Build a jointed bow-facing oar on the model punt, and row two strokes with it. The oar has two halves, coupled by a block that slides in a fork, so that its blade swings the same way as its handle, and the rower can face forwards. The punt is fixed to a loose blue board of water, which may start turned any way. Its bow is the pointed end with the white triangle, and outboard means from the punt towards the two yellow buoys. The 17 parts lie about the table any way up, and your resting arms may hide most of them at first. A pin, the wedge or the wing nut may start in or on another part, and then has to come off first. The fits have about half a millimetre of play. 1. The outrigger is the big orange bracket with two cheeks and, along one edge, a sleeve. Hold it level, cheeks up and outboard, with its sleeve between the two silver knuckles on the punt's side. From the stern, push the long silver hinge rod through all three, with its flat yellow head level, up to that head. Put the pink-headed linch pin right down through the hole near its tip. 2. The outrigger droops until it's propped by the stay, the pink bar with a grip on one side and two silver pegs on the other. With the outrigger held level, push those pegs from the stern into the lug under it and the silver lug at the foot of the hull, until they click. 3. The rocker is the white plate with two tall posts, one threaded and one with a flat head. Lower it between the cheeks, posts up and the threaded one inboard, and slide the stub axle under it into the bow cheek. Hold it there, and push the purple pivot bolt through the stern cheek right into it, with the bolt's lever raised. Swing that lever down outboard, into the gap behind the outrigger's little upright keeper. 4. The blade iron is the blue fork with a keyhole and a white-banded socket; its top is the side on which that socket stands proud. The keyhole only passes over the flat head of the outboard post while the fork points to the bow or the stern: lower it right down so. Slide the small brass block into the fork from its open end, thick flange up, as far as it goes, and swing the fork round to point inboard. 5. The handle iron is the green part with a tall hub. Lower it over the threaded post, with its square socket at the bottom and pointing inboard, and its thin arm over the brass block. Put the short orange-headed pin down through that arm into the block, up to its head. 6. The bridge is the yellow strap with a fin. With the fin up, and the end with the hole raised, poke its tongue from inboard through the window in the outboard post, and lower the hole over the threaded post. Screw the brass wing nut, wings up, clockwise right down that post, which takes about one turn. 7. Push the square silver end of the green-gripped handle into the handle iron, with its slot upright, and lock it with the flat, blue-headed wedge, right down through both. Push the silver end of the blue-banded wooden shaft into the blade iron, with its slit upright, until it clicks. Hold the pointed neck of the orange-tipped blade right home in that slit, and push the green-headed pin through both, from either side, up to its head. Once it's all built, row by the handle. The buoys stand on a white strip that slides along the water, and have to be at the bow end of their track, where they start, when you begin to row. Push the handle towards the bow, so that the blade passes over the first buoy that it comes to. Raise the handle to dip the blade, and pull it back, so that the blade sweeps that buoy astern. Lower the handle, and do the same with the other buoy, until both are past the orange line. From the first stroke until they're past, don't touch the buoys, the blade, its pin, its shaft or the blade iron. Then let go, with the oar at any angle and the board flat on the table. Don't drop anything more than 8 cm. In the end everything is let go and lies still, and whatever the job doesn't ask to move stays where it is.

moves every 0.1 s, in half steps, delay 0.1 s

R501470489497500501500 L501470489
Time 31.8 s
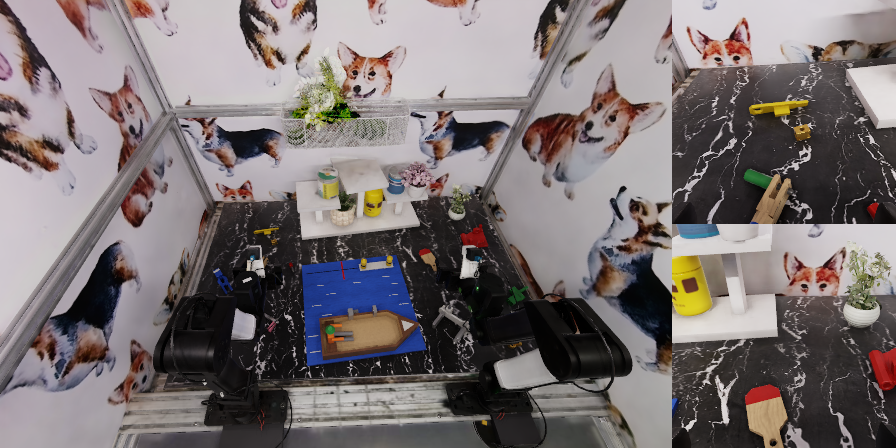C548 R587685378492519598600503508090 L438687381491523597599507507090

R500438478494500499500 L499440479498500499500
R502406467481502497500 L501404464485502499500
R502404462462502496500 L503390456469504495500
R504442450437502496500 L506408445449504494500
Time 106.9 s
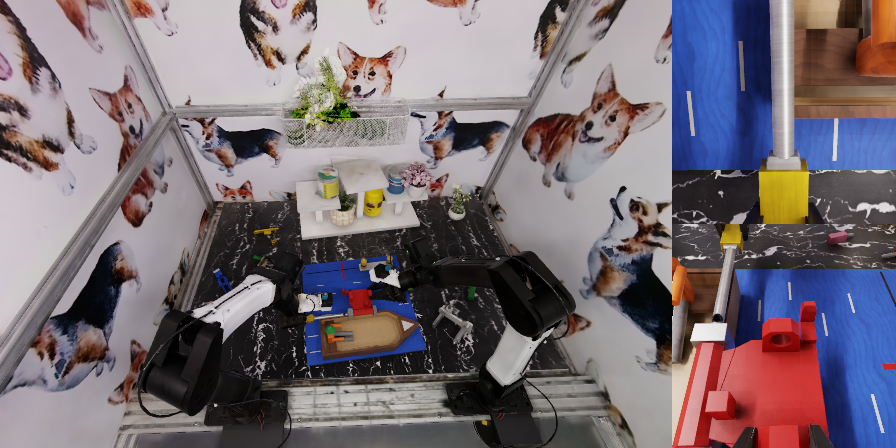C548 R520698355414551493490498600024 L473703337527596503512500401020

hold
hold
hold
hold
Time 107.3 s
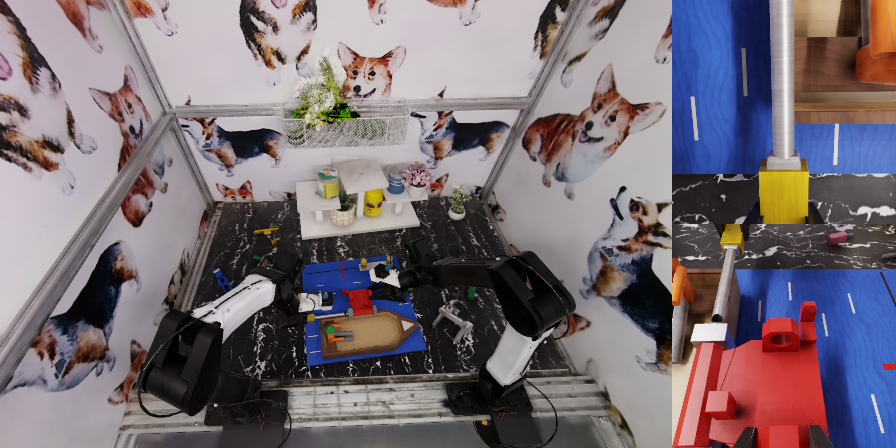C548 R520698355414551492490498600024 L474702337528596504511500401020

L503502499
L504502500
L506502501
L509500500
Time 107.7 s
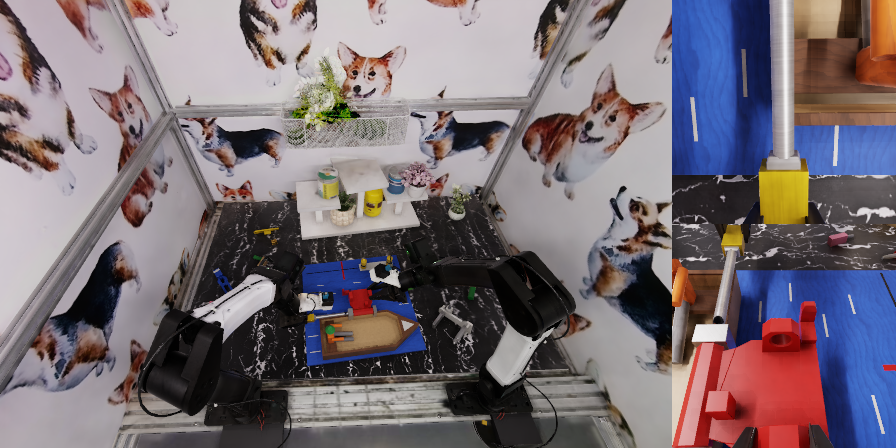C548 R520697355414551492490498599024 L474703337528596503512500401020

L514498503
L516498504501500498490
L513498505
L515496506
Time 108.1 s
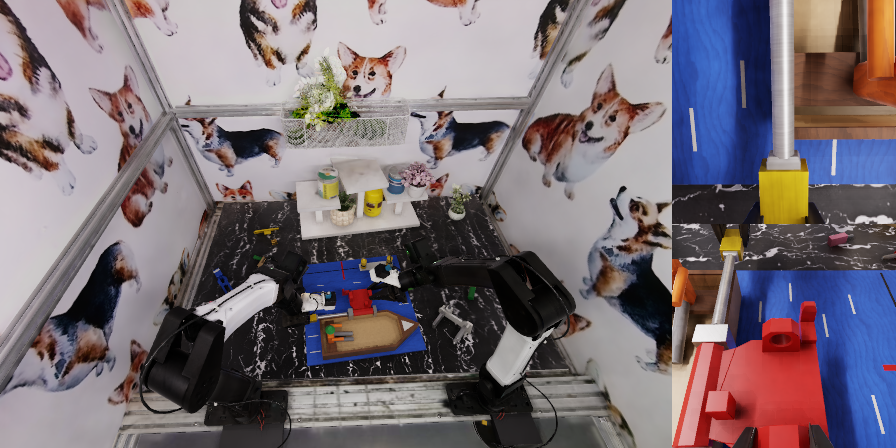C548 R520697355414551492490498599024 L476703337528596503512500401020

L517496507502502496490
L517496507
L513496505
L511496506
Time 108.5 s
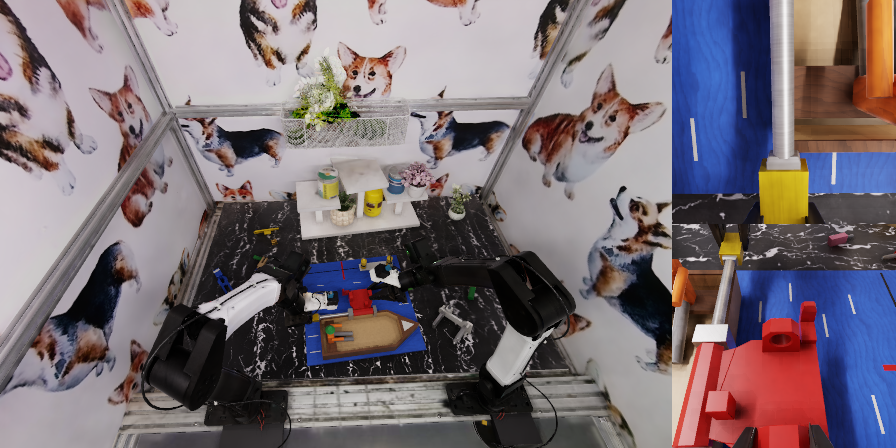C548 R520697355414551492490498599024 L478703338529596503512499401020

L509494505
L507494504
L507494504
L506494505
L506494505
L506496505
L504496505
L504496505
L504496505
L504496505
L504496505
L504496505
L504496505
L504496505
L513496505
L522496505
L530496507
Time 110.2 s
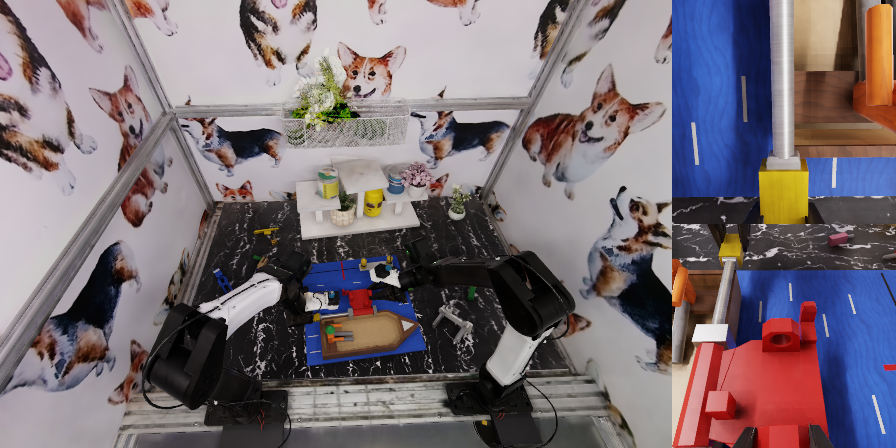C548 R520698355414551492490499599024 L479702338528596503511500401020

L534496504
L534496504501498494490
L534498504501496494490
L534498504499496493490
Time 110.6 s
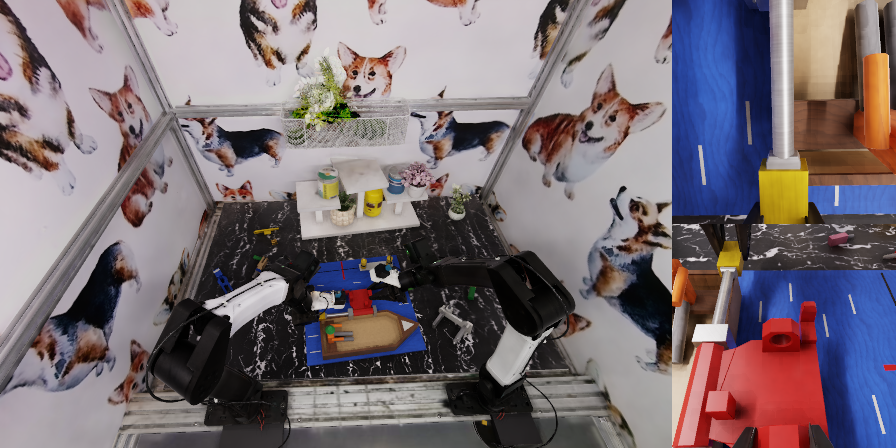C548 R520698355414551492490499599024 L483702339528596504510502400020

L537496506498498495490
L537496506498498495490
L536496505500498496490
L537496506501498494490
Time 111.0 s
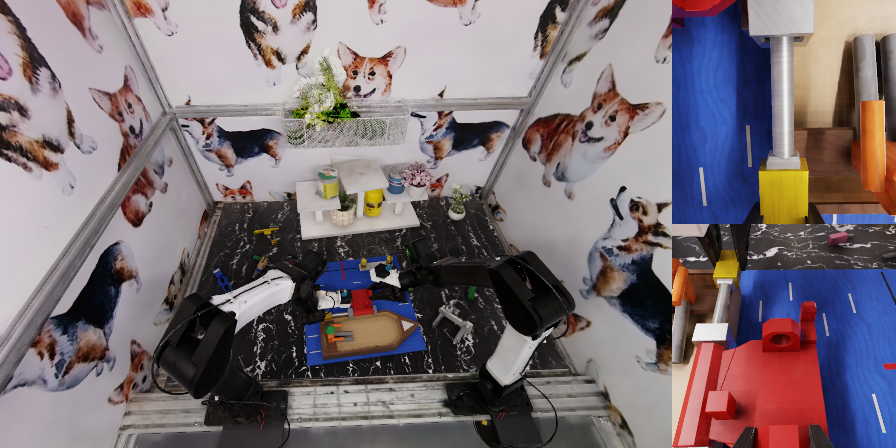C548 R521698355414551492490499600024 L487702339528596503510500401020

L537496506501498494490
L539496507504500493490
L543498509504500493490
L543498509505500491490
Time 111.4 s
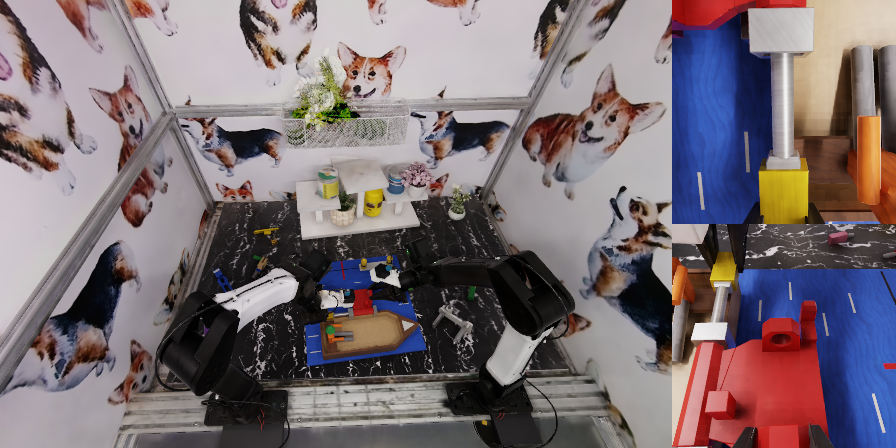C548 R521698355414551492490499599024 L488702339526597503512500401020

L546498511503502490490
L546498511503502490490
L532498508502500492490
L518498505502498492490
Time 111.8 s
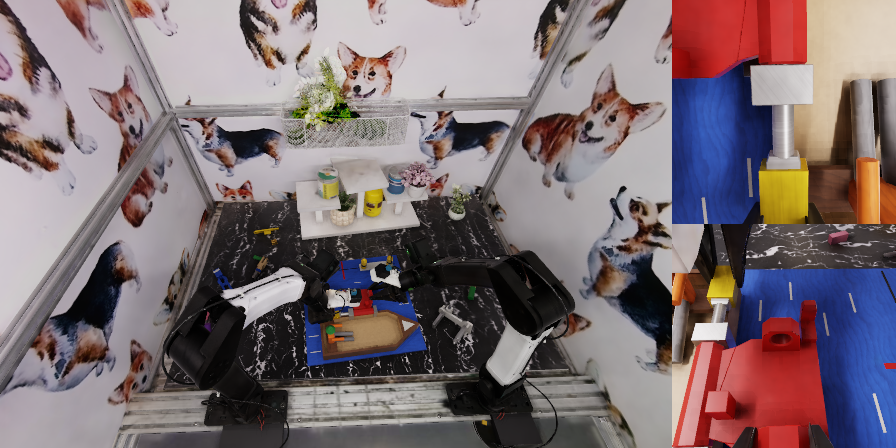C548 R521698355414551492490499600024 L493702340527596503511500401020

L513496505503498495490
L513498505503500495490
L513496505504500493490
L513496505504500493490
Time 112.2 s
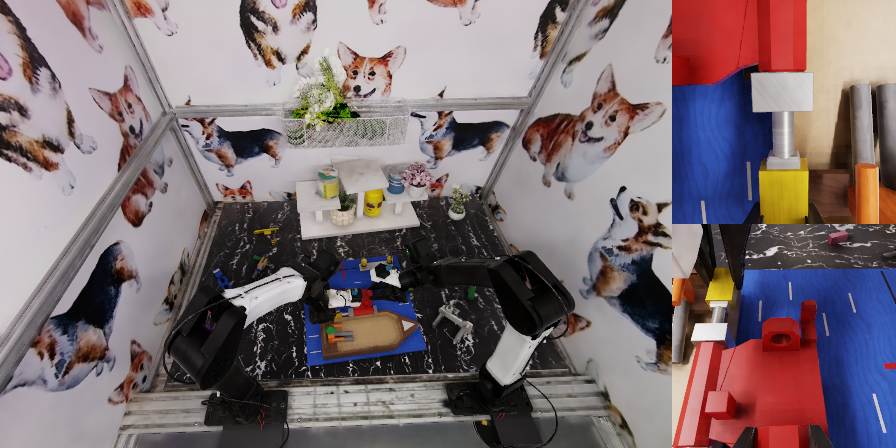C548 R521698355414551492490499600024 L493702339528596503511500401020

L513498505503500495490
L513498505503500495490
L511498506503500495490
L511496506503500495490
L511498506503500495490
L511498506503500495490
L511498506503500495490
L511498506503500495490
L511498506503500495490
L511498506503500495490
L513498505503500495490
L513496505504500493490
L515496506504500493490
L518496505502500492490
L520496506502500492490
L520496506503502490490
L520496506503502490490
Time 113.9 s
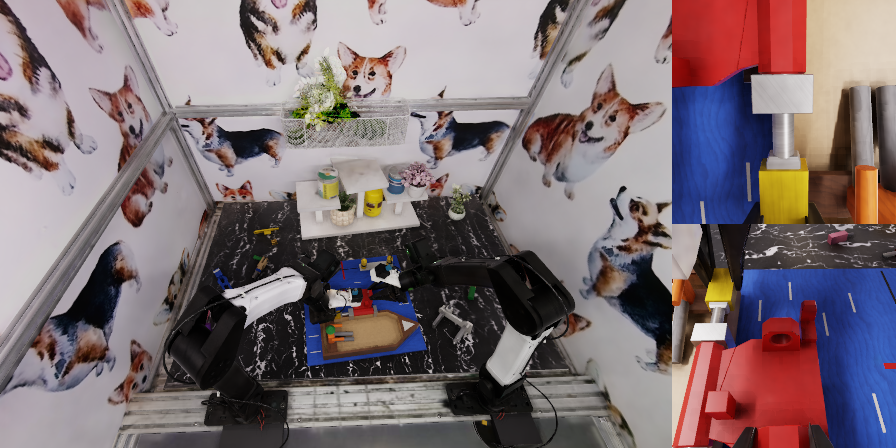C548 R521698355414551492490499600024 L494702340528596503511500401020

L514496503502500492490
L505496503
L504496502
L504496502
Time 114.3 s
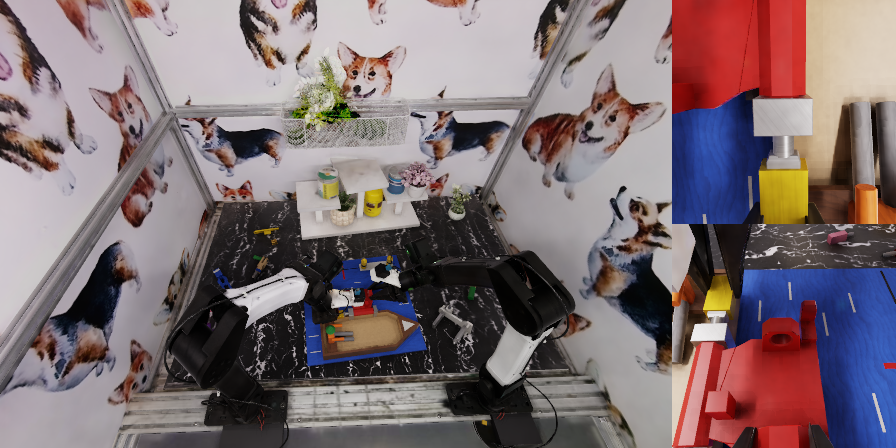C548 R521698355414551492490499600024 L495702340530595504511501401020

L504496502
L504496502
L504496502
L504496502
L504496500
L504496500
L504496500
L503496499
L503496499
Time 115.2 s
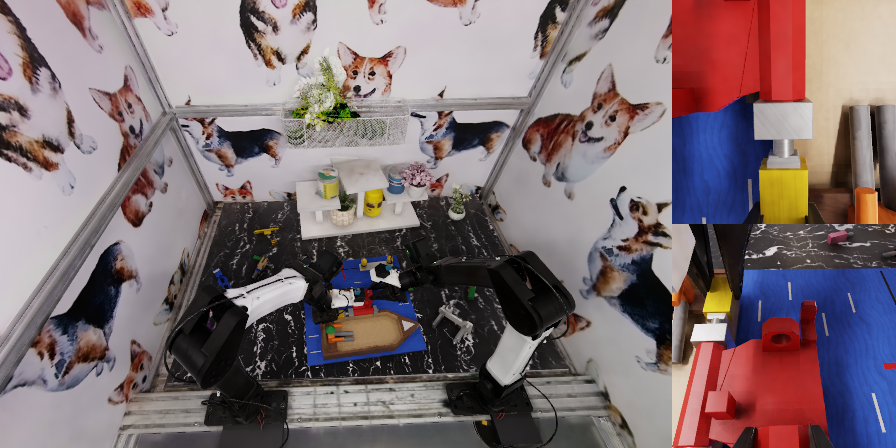C548 R521698355414551492490499600024 L496702340531595504511500401020

L500496500
L498496499
L497496501
L496496500
R500504500493500501490 L496496500
R500508500483500498490 L498496499
R499512502474498498490
R501516503466498496490 L498498499
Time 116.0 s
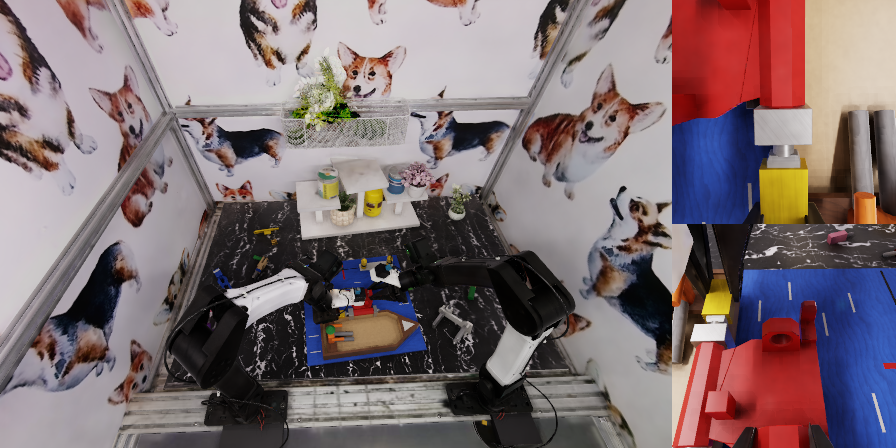C548 R521698355415551491490502600024 L496702340532595504511500401020

R500514500470498498490 L500496500
R501508498480500499490 L504496500
R501506498488500498490 L508496502
R501506498489500499490 L512494504500500500490
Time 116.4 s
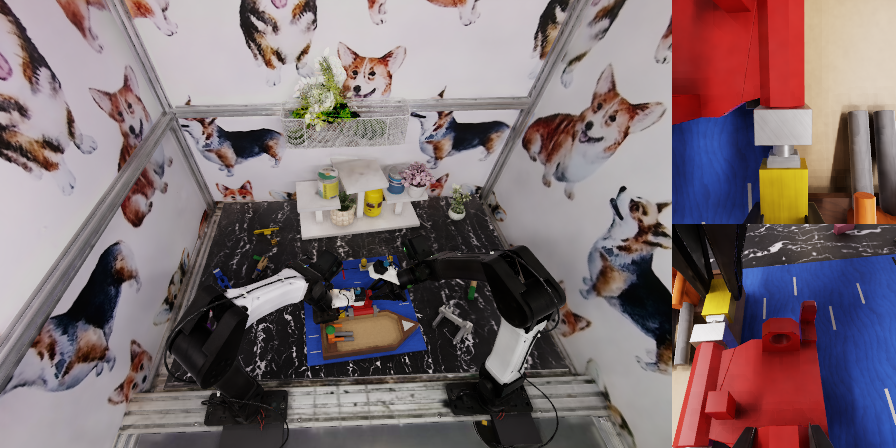C548 R521699356415551486490510599024 L496702340532595504511500401020

R501506498489500499490 L515494506
R501506498489500499490 L520494506
R501506498491500500490 L523492508501500498490
R501504498493500501490 L528492508
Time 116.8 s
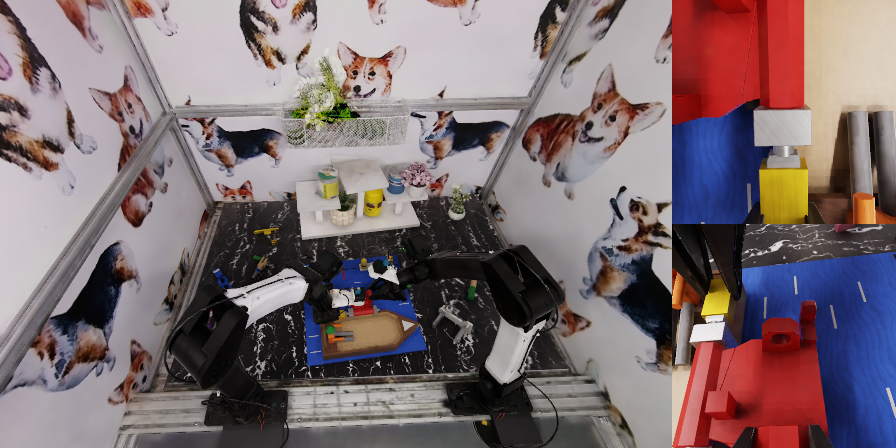C548 R520699356416551485490512599024 L497702340532595504512500401020

L529492509502502496490
L533490510
L529490509
L528492508
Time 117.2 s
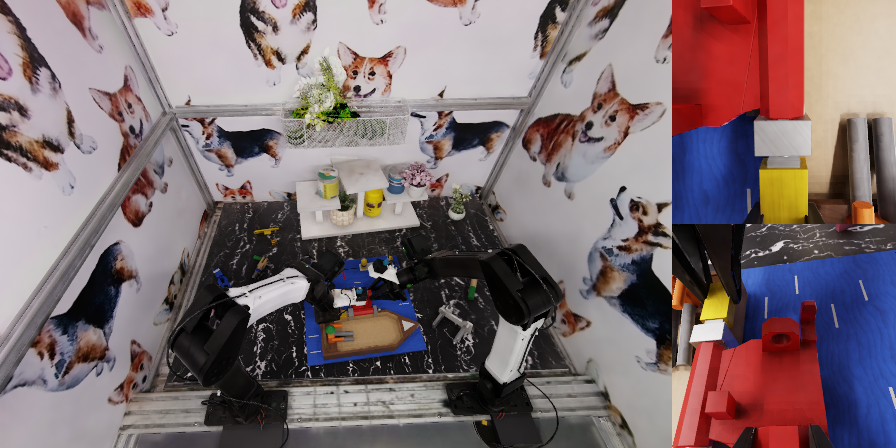C548 R521699356415551484490514599024 L498702340532595503512499401020

L523492508
L523492508
L523492508
L523492508
L520492508
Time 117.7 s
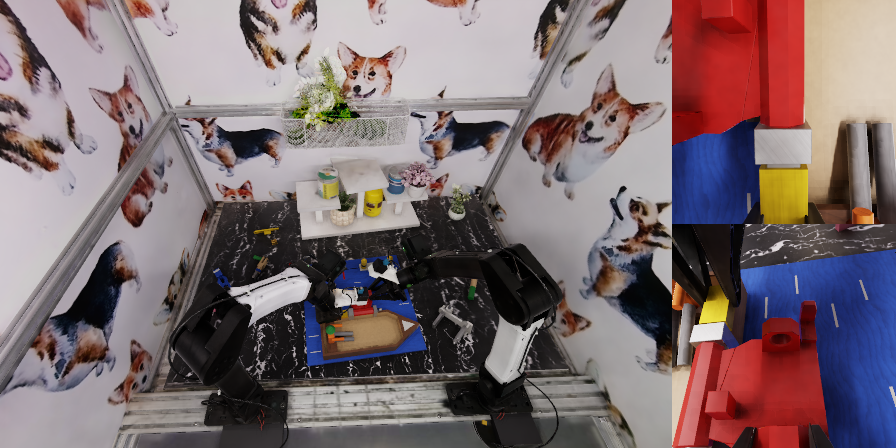C548 R521700356415551484490514599024 L499702340532595503511499401020

L516492508
L514492507
L514492507
L512492506
L512492506
L514492507
L514492507
L514492507
L514492507
L512492506
L512492506
L512492506503502495514
L512492506503502495509
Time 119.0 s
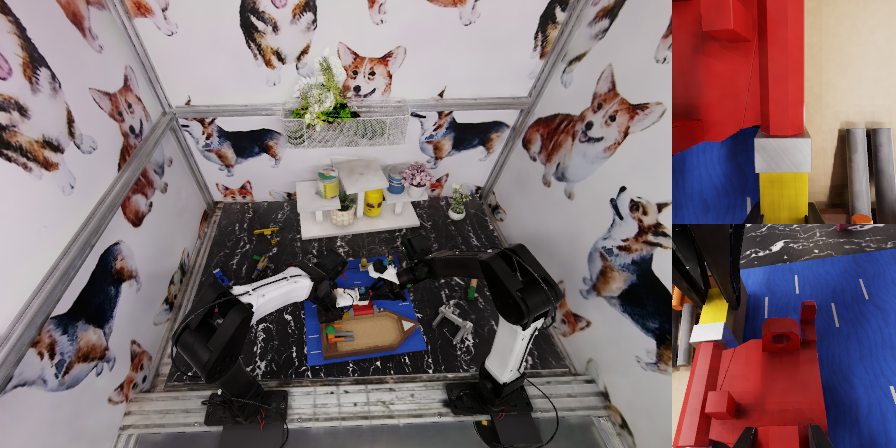C548 R521700356415551484490514598024 L499702340532595503511499401020

L512492506503502495508
L461532489495494518500
L424572469483488536500
L419574469482488538500
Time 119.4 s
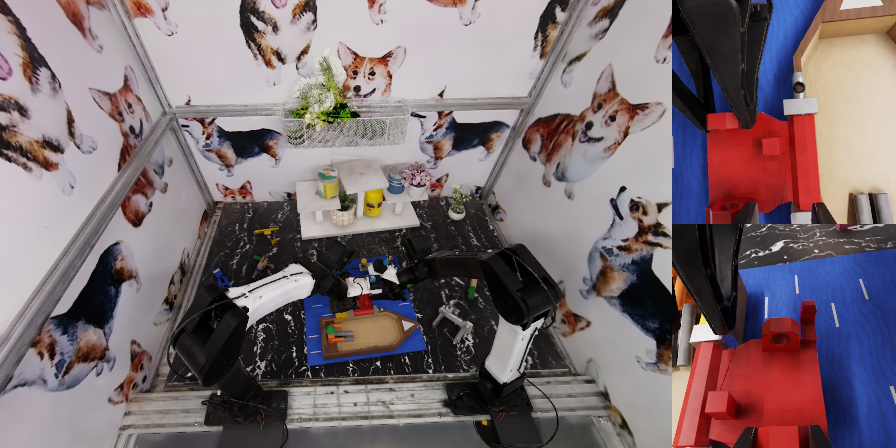C548 R521700356415551484490514598024 L511693343549587507506505400029

L428562478486488536500
L444530486491490529500
L462504491494494524500
L474484493496496516500
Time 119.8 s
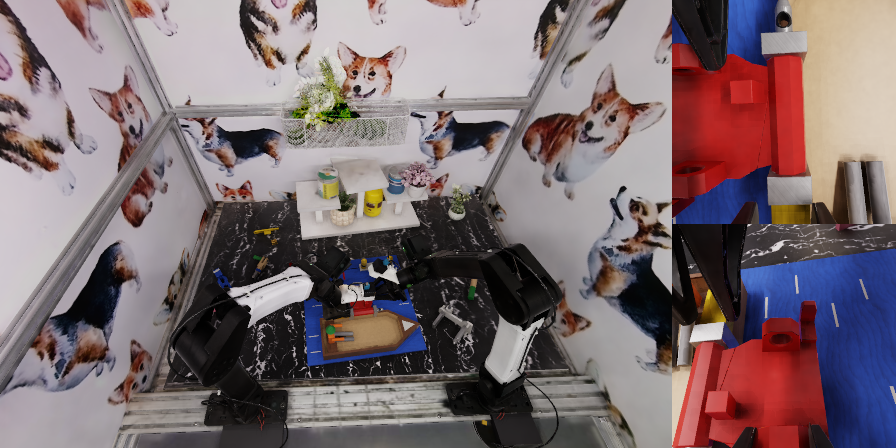C548 R521700356415551484490514598024 L504699341539592504509501400029

L485466499499498511500
L470460502501498507500
L449460503501498507500
L423458500
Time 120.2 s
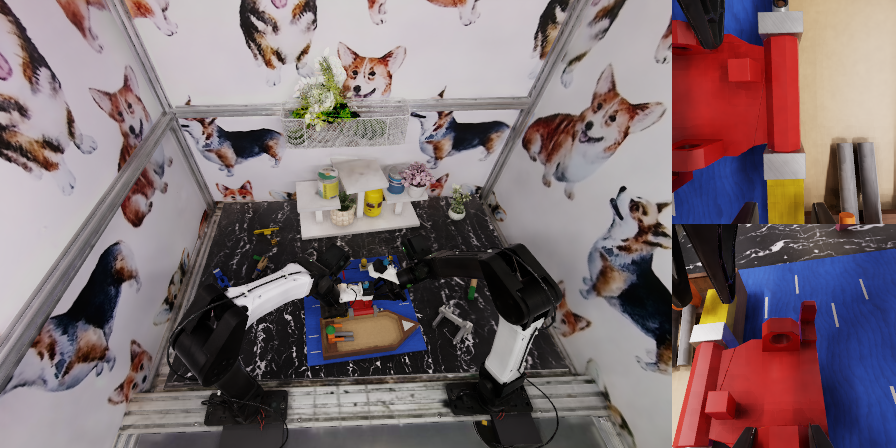C548 R521700356415551484490514598024 L500695341536593503511499401029

L413454497
L430462491501506503500
L441472483498494504500
L449478480495482504500
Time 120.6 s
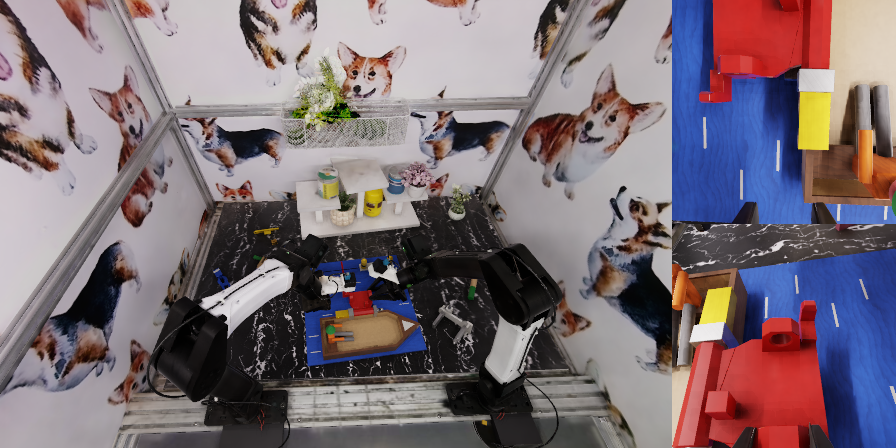C548 R521700356415551484490514598024 L489689343535593507515502401029

L448480482494466503493
L445480485493456505493
L444484486493448505500
L442486490492446507500
